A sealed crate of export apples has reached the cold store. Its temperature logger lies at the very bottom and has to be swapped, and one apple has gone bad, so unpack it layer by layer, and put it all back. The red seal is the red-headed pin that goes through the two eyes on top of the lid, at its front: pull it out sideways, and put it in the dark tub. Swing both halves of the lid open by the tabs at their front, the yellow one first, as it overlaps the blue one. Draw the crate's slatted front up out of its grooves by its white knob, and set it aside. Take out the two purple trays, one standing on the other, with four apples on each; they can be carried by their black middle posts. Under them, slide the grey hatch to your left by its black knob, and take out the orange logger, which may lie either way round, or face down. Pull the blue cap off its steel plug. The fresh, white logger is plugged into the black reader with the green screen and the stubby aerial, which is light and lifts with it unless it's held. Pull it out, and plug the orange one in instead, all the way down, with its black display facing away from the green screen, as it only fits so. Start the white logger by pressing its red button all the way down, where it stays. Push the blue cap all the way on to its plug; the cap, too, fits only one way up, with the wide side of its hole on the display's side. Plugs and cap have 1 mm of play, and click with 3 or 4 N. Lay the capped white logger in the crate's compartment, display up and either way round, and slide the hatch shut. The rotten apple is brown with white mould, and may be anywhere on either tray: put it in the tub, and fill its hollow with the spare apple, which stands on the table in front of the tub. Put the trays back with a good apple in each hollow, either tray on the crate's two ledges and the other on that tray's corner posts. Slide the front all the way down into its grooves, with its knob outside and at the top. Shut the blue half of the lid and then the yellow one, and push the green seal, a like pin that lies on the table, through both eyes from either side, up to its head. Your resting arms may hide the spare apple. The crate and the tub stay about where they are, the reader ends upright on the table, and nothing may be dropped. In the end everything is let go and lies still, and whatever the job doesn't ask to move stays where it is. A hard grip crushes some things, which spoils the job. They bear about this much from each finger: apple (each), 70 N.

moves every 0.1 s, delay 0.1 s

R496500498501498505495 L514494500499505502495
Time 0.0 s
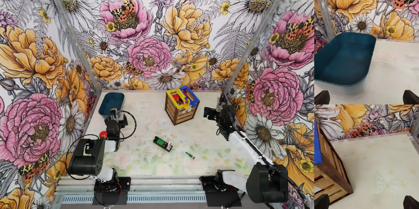C550 R590670385501545589599513493092 L431690384485522596599499516092

R492500496502497510495 L528488499498510504495
R488500494503495514490 L539481499497514506490
R491496495504496512490 L531480501499511505490
R490489496506496513490 L531481502498512506490
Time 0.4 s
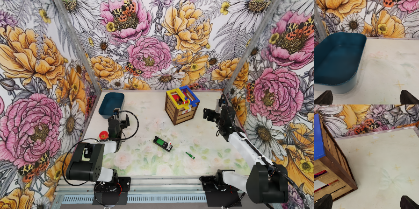C550 R587673383495547588598519495082 L438688383493524597600501507082

R488486497508495515490 L533486500495512507490
R486487496508495517490 L542483499495515508490
R489489497507496514490 L532483500497512506490
R488487497507496514490 L531484500497512506490
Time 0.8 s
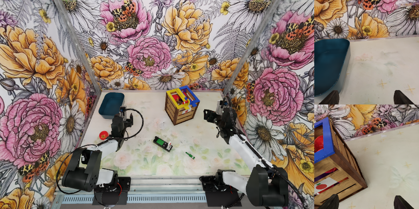C550 R585673382486544589595531499067 L449683383504526596600506494067

R488485497509496515490 L533486499495513507490
R487485495510496517490 L542481498496516508490
R491486497509497513490 L532481498498512506490
R490483497509498514490 L531482497498512506490
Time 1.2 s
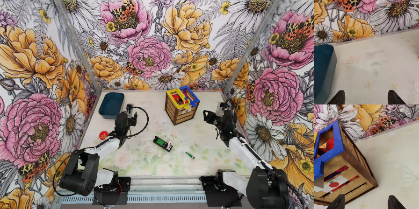C550 R582674380478538590590543503052 L460679383515531594598511481052

R489481497511498515490 L533484497496513507490
R488482495512498516490 L542478498496516508490
R490483497510498513494 L532480498498512506490
R490481498511499513500 L531485497497512506492
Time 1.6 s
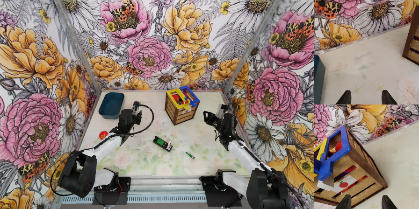C550 R580673379474530592583556506037 L472671383527534590593516467035

R487478497512499514500 L533491496495513508500
R485480495512499516500 L541486497495516508500
R489481496511500513500 L532487498497513506500
R489480497510500513500 L531488497497513506500
